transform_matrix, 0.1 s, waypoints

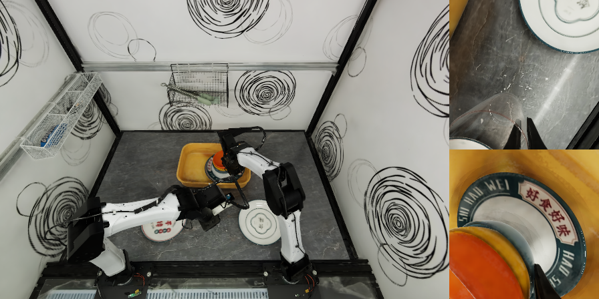R 437 -92 66, 37 9 -93, -75 -57 -35, 25. L 177 -16 100, 20 -26 -94, -87 -50 -5, 5. Camera -133 -57 883, 65 -1 -76, -1 -100 1
right matrix: 0.556 -0.745 0.368 0.437 -0.820 -0.565 0.095 -0.092 0.138 -0.354 -0.925 0.066; gripper: 0.025
left matrix: 0.455 -0.867 0.204 0.177 -0.828 -0.496 -0.261 -0.016 0.327 -0.050 -0.944 0.100; gripper: 0.005

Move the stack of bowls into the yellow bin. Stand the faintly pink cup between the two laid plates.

right matrix: 0.552 -0.742 0.380 0.439 -0.820 -0.565 0.090 -0.092 0.148 -0.362 -0.920 0.069; gripper: 0.000
left matrix: 0.462 -0.859 0.221 0.171 -0.823 -0.508 -0.254 -0.025 0.330 -0.065 -0.942 0.074; gripper: 0.000
